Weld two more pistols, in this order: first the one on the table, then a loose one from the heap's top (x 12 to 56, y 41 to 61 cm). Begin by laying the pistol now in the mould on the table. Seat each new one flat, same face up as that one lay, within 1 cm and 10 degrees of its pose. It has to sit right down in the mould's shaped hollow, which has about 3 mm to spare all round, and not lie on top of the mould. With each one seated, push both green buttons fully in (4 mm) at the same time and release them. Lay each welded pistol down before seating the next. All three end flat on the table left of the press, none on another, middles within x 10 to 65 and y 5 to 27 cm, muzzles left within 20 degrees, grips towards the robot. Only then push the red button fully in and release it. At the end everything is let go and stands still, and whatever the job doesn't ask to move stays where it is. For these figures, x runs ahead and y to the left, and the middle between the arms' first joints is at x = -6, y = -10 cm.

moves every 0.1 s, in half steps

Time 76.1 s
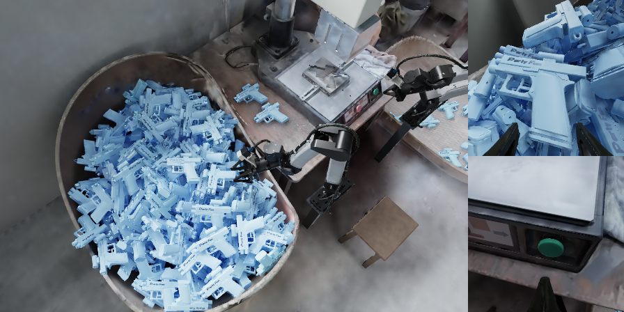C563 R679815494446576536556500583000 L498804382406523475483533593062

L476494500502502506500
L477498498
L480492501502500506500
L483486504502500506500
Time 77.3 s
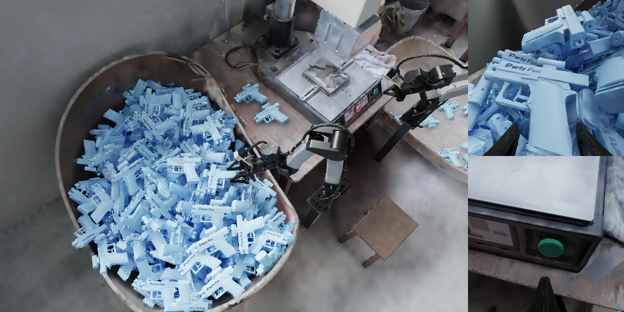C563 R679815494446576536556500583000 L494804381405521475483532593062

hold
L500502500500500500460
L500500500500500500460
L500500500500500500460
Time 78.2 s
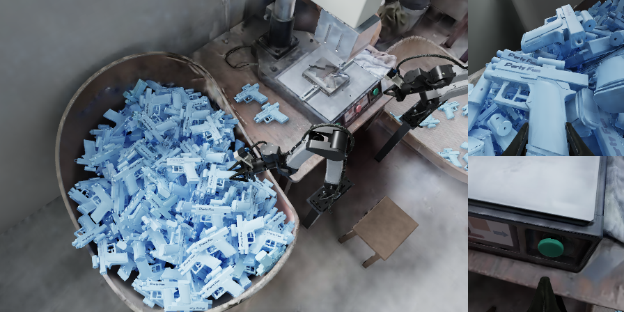C563 R679815494446576536556500583000 L494803382405521476483532593039

L506424510
L509408516
L523418541502510496490
L538438565502518490490
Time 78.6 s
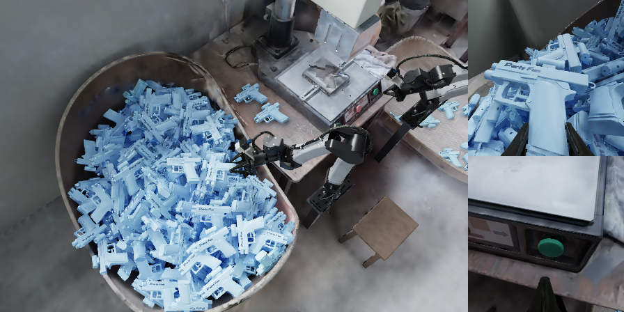C563 R679815494446576536556500583000 L496789385404518479485530594039

L550470579502524485490
L550490581502526485490
L548504580502528485490
L537506558502520487490
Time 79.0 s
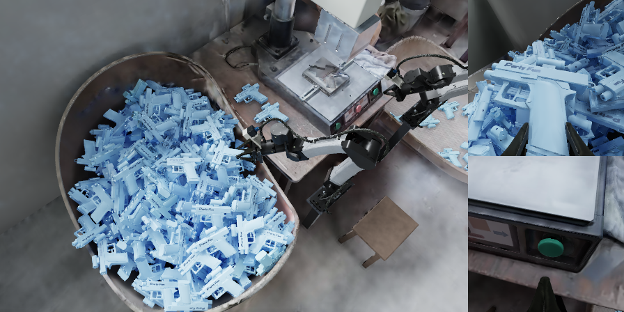C563 R679815494446576536556500583000 L502786398403524493500530595039

L538500559505522490490
L542498564505524490490
L549494577506528492490
L541492562505522493490
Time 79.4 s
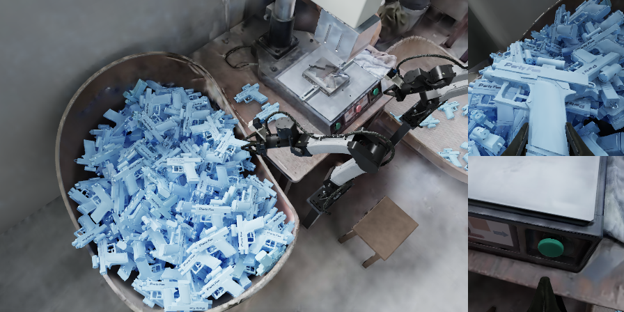C563 R679815494446576536556500583000 L508786409404529506514529595039

L540494561505522493490
L541494565506522492490
L546488577508526493490
L537482561509522495490
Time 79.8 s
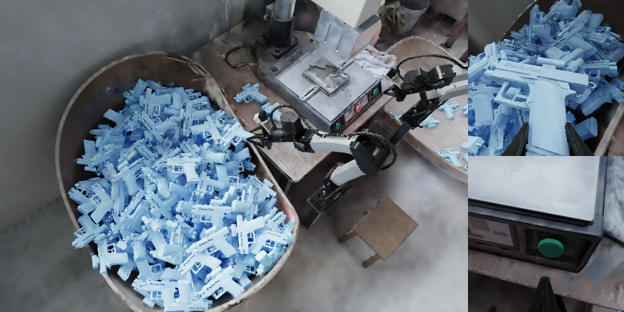C563 R679815494446576536556500583000 L515788420408534518528527592039

L535480562510522496490
L538480568510522496490
L544480578509526495490
L537480563507522496490
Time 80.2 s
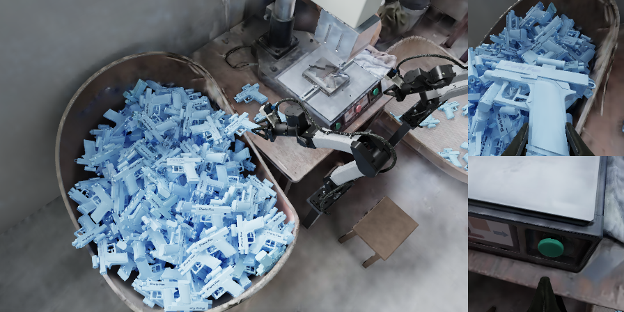C563 R679815494446576536556500583000 L521787430412536530540524588039

L534482560509522495490
L539486566509522495490
L546488580509526492490
L537488566508522493490
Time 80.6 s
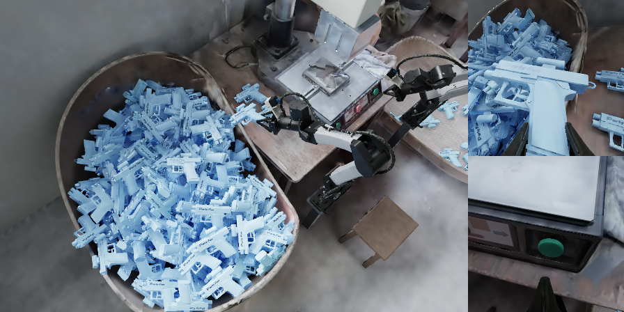C563 R679815494446576536556500583000 L527787440417537542551520583039

L535492565508522493490
L538494568508524493490
L544494581506528492490
L538490568508524493490
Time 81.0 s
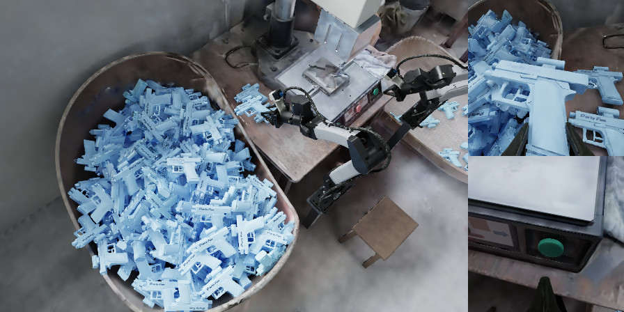C563 R679815494446576536556500583000 L532787451425540552562517577039

L538488568508522493490
L541490571508524493490
L547492584509528492490
L538490565508524493490
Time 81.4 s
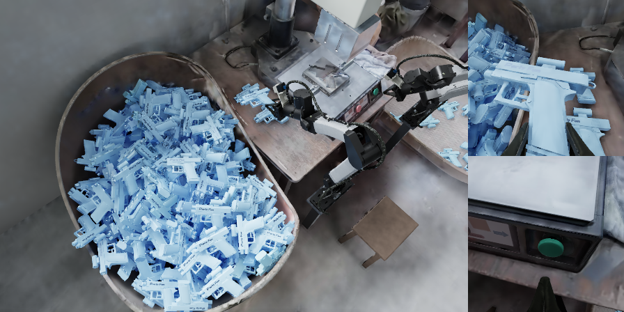C563 R679815494446576536556500583000 L538788461433542562572514568039

L538488565508524493490
L542484572510526494490
L548484585509528492490
L544488568508524493490
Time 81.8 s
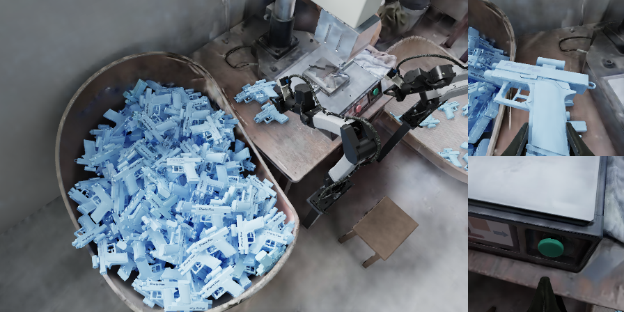C563 R679815494446576536556500583000 L543789471443543570580510559039

L544486568510524494490
L545486570509526492490
L550486584509530492490
L542482567510524494490
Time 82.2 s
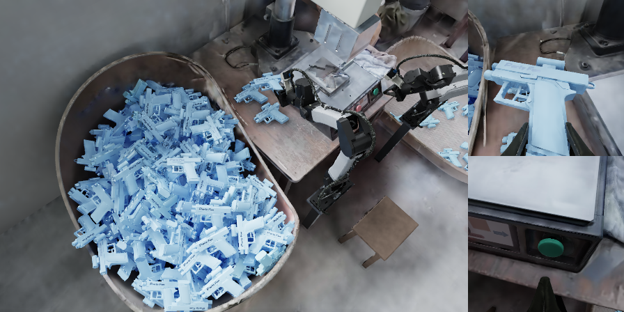C563 R679815494446576536556500583000 L549790482454544577587506549039

L551486562509524495490
L560490559509526495490
L560490562510526496490
L566492557510524496490
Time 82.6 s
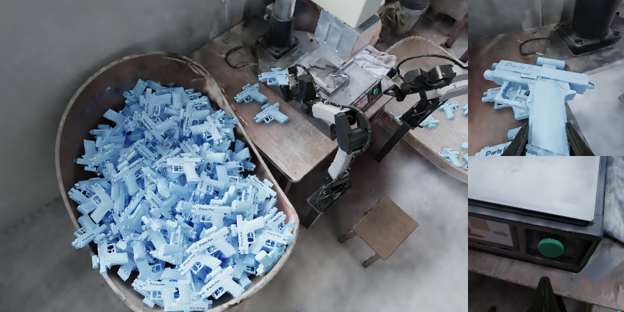C563 R679815494446576536556500583000 L557792489464545582592503539039

L562490547511520498490
L560488541511518498490
L543482534511514501490
L534484526510512499490
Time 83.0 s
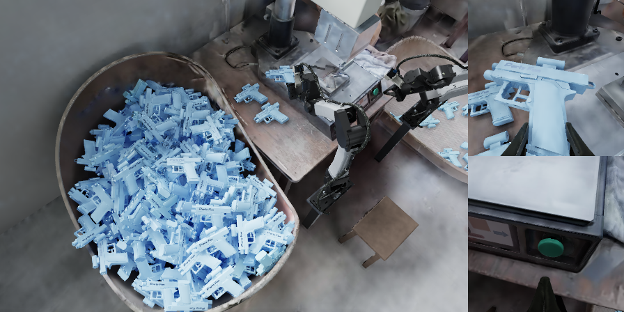C563 R679815494446576536556500583000 L565794494472545585595501531039

L530484522508510501490
L531484521508508501490
L533486519508508501490
L529486518508508501490
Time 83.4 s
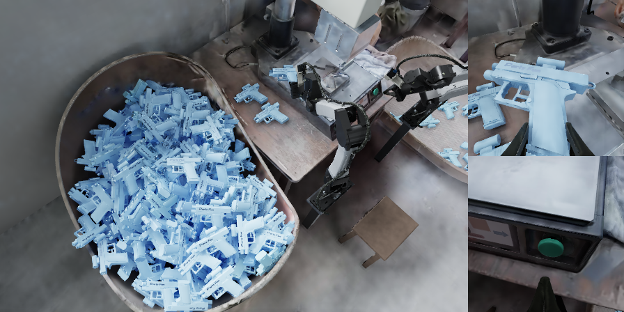C563 R679815494446576536556500583000 L568795495475545586596501528039

L524488516508506501490
L523492514507506499490
L526494515506506500490
L522494510506506500490
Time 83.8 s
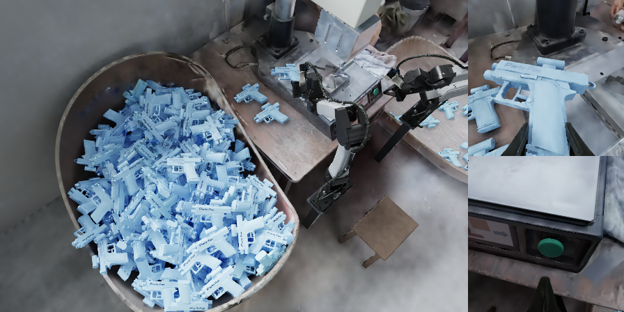C563 R679815494446576536556500583000 L571795497477544587597501526039

L518492508506504500490
L511490506506502500490
L510492505
L510492505
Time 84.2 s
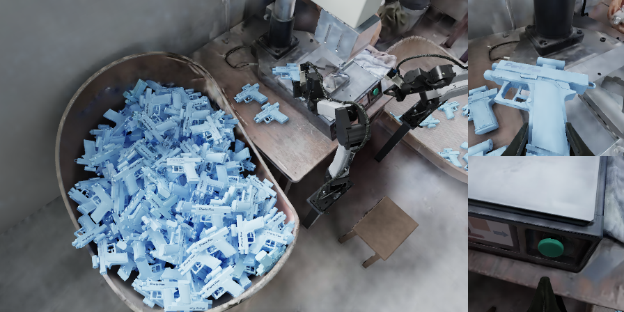C563 R679815494446576536556500583000 L571795497477543587597501525039

L510492505
L508494503
L504496502
hold
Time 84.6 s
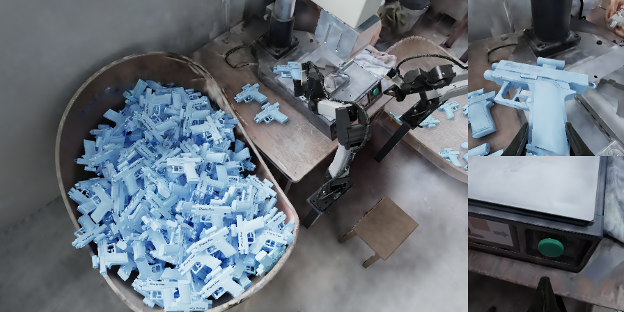C563 R679815494446576536556500583000 L573793498478541588597500524039

hold
hold
hold
hold
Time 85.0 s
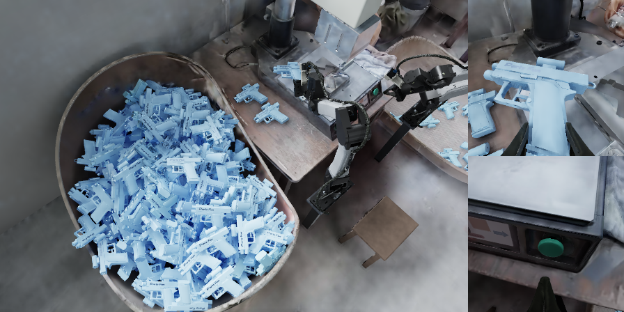C563 R679815494446576536556500583000 L573794498478541588597500524039

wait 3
L528500505500506500490
L555500511500512500490
L580500515500518500490
L587498514500520500490
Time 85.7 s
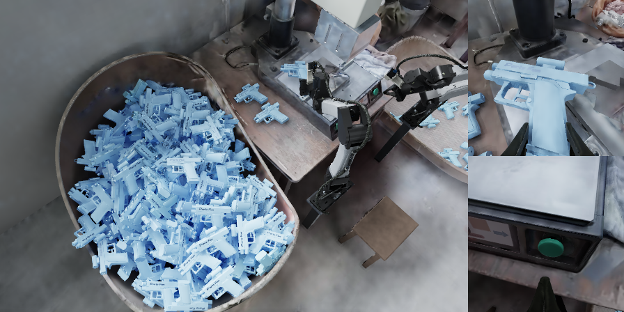C563 R679815494446576536556500583000 L582794500484542589599500517039

L584498509500518500490
L583498507500518500490
L556498504500512500490
L555496502500512500490
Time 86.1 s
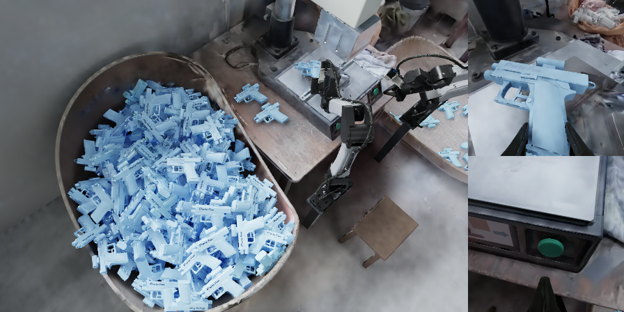C563 R679815494446576536556500583000 L596794501494542590600500506039

L552496502500512500490
L551494503500512500490
L549496502500512500490
L541494501500510500490
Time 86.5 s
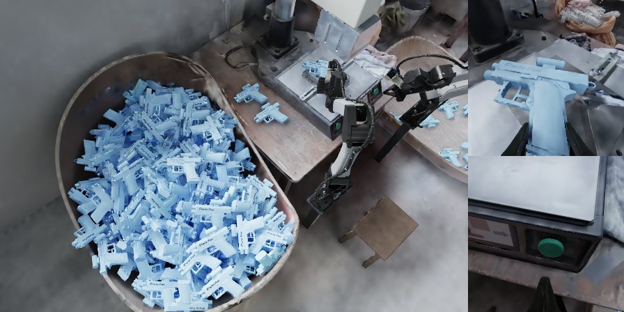C563 R679815494446576536556500583000 L604794501500542591600500500039

L534494502500508500490
L528494502
L518494503
L513494502501502502490
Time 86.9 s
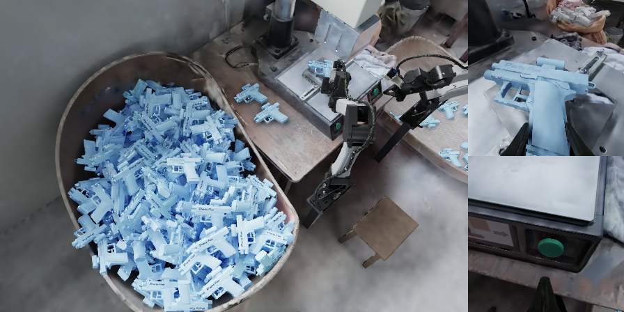C563 R679815494446576536556500583000 L610794501504542591600500496039

L510494502501502502490
L513494502501504502490
L515494502
L517494501
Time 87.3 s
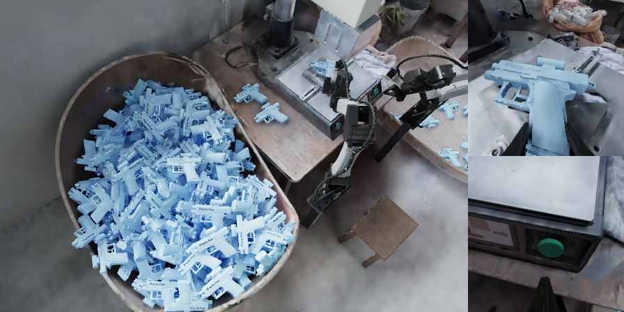C563 R679815494446576536556500583000 L612794501505542591600500494039

L513494502
L504496502
L497494503
L494496502
L495496504
L495496504
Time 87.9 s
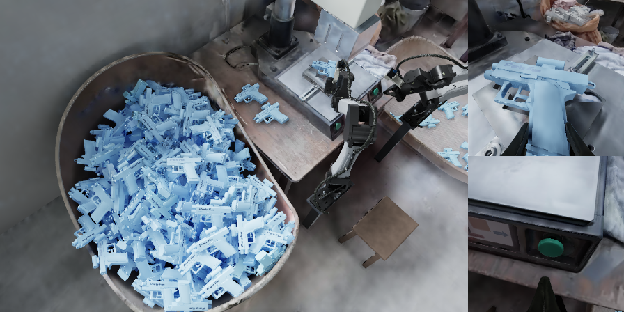C563 R679815494446576536556500583000 L613794501506542590600500493039

L495496504
L497494503
L498496504
L500494503
L500496503
L500496503
L500496503
L500496503
L500496503
L501496502
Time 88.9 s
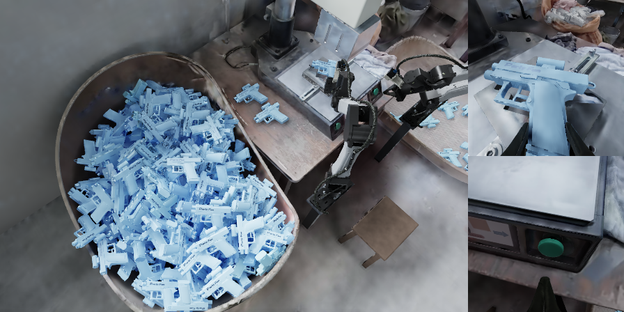C563 R679815494446576536556500583000 L613794501506542591600500494039

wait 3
L500510500496502498490
L498520501495502497490
L501520502495502497490
L502526499493502498490
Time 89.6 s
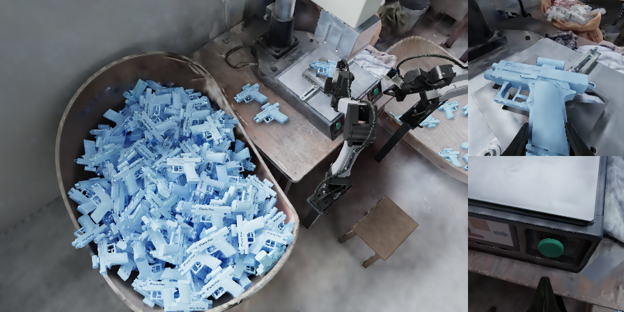C563 R679815494446576536556500583000 L613796501506543590600500494039

L502524499493502498490
L502524499493502498490
L502526499493502498490
L502524499493502498490
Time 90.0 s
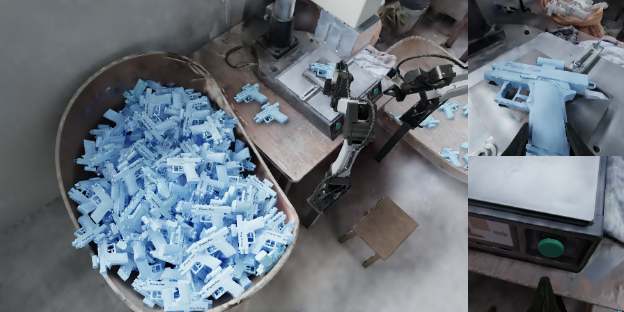C563 R679815494446576536556500583000 L613799502505545589600500494039

L502524499493502498490
L502518499
L500514497
L500508497
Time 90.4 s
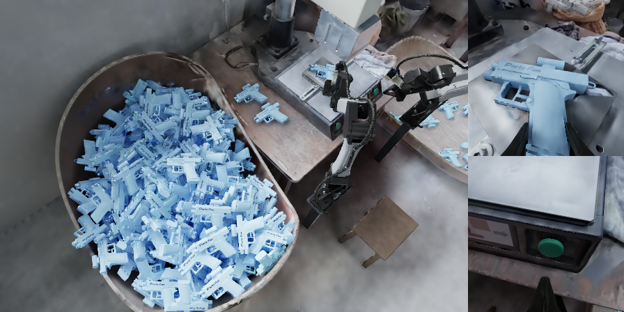C563 R679815494446576536556500583000 L613801502505547588600501494039

L500506497
L500506497
L500506497
L500506497
L500506497
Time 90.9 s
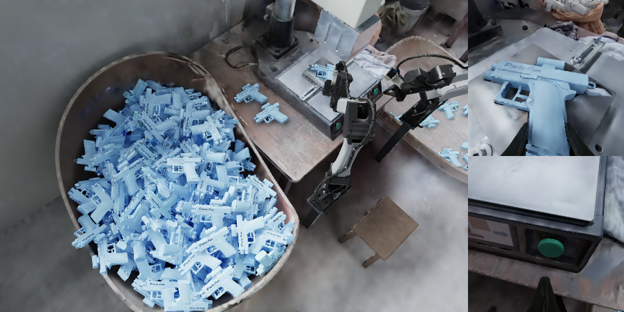C563 R679815494446576536556500583000 L613801502506547588600500493039

L500506497
L500506497
L500506497
L500506497
L500506497
L500506497
L500504497
L500504497
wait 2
L500502500500500500532
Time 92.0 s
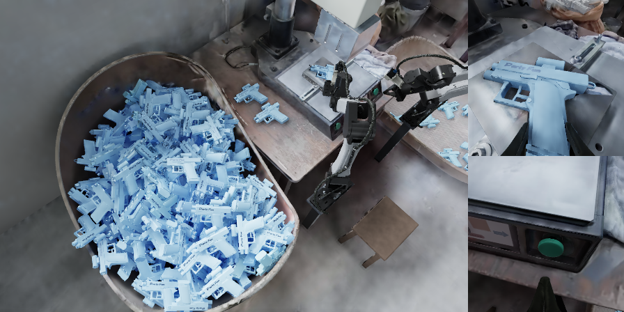C563 R679815494446576536556500583000 L613801501507547588600499493040

L500502500500500500532
L500502500500500500528
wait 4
L499476493506500500500
L498452486511500501500
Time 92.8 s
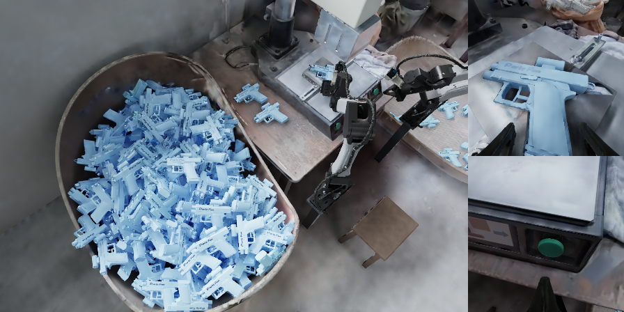C563 R679815494446576536556500583000 L613801501507547588600499493070

L496452456511500501500
L496450429511500501500
L496458413510500499500
L495468412508500501500
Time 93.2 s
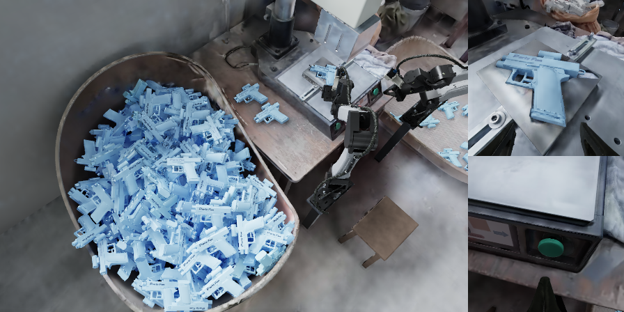C563 R679815494446576536556500583000 L612798490507545589600499493070

L496476413507500499500
L497482412
L498482440
L507492441500496500460
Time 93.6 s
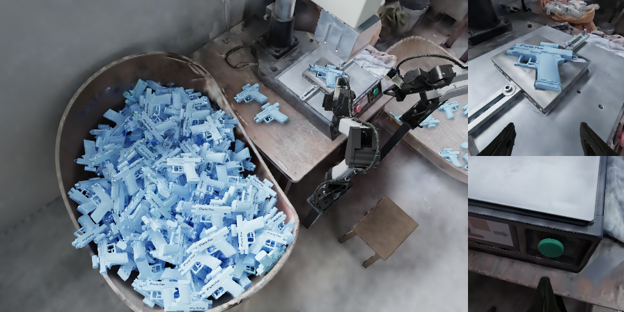C563 R679815494446576536556500583000 L612795478507543590600499493061

L513506433496492501460
L516522412490488501460
L506516434493488501469
L505524442487480501478
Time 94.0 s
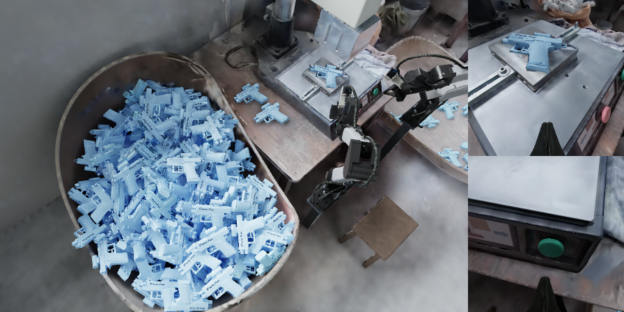C563 R679815494446576536556500583000 L615796468506544590600498494001

L512538441484474500500
L522552425479470500500
L507540441483472502500
L495536443483466502500
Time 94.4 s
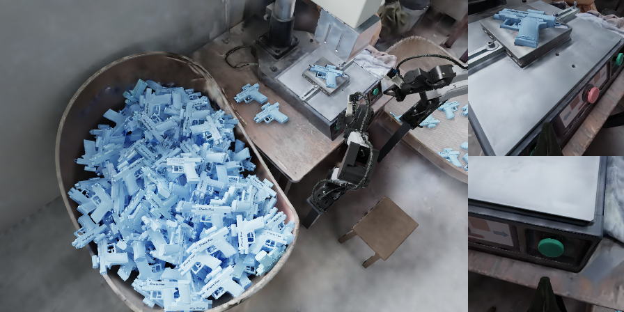C563 R679815494446576536556500583000 L622802459500551586600497501000

L497540439483464502500
L509544428481464503500
L500534442486468505500
R495506507 L482540458487468506500
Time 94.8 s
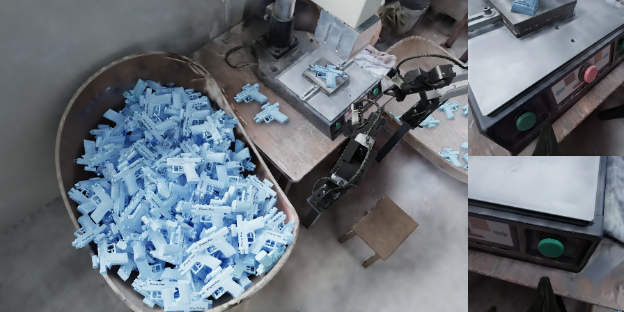C563 R679815494446576536556500583000 L627809450493559581599497511000

R491508511 L475538471490468506500
R488512511 L480536477491474505500
R489516509 L486528481495478504500
R490516506 L482516492500484503500
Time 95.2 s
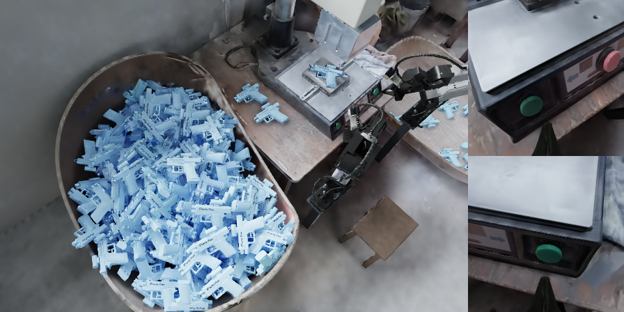C563 R678815496446576537557500582000 L626815447484563576598499521000

R490514506 L477510498501488504500
R488514505 L477508504501492504500
R491514505 L477510504502494506500
R491514505 L477514504501494507500
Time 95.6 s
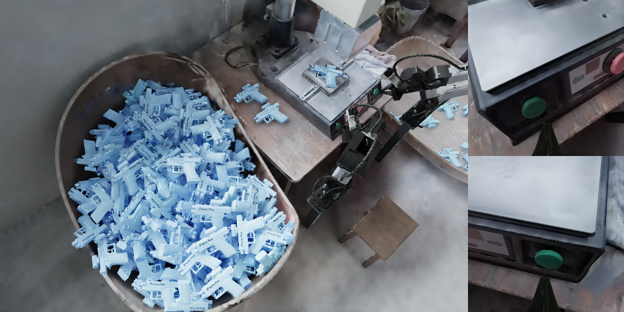C563 R676816497446576537557500582000 L625817448483563576597498524000

R492512507 L480514504500496506500
R493512504 L483510504500498506500
R496512501 L486506502
R497510500 L490504498500502506500
